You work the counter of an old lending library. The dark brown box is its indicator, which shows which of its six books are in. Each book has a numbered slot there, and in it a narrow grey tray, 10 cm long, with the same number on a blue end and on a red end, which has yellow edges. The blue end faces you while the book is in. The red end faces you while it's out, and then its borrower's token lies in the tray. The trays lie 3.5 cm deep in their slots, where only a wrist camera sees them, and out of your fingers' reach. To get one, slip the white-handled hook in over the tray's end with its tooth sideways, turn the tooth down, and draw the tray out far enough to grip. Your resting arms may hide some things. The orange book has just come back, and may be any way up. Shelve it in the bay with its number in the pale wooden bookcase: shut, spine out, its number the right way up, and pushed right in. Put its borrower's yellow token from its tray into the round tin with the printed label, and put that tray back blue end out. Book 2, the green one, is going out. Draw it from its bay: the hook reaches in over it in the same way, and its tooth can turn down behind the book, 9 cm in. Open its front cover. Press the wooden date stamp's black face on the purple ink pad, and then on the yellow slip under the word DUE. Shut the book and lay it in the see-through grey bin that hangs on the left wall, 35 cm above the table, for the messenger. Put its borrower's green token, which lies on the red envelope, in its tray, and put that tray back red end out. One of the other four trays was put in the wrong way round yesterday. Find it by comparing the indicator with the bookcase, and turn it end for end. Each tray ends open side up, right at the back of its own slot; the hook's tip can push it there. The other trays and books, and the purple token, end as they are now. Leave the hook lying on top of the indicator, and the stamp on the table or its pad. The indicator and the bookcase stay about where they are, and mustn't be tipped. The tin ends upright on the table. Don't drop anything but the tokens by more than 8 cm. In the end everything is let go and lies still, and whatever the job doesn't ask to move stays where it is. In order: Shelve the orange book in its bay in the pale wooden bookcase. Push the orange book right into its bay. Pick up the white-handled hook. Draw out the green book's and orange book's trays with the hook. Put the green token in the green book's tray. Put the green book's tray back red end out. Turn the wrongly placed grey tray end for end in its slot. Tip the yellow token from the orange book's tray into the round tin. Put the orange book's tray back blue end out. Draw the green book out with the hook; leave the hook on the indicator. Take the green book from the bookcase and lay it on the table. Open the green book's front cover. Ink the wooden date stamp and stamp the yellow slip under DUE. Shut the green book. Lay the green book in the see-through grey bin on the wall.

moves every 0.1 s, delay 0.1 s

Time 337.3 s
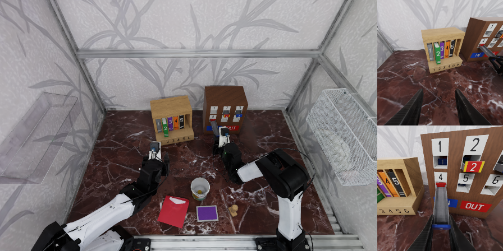C549 R534691403479514597598502521027 L468676366507535593600501492057

R513503504499504499490
R513503504499505499490
R513502504499505499490
R513503504499505499490
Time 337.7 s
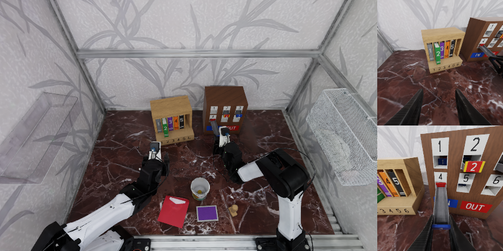C549 R534691403478514596598502522028 L468676366507535593600501492057

R513505504499505499490
R512507504499505499490
R510508504498507499490
R508509504497510498490
R507508504497510499490
R506506504496512499490
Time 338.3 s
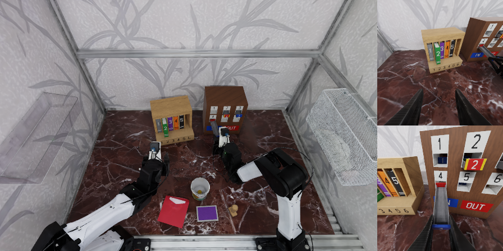C549 R533692404480514597598503520028 L468676366507535593600501492057

R504505503495512498490
R503505503495513498490
R504504503495511498490
R504504503495511498490
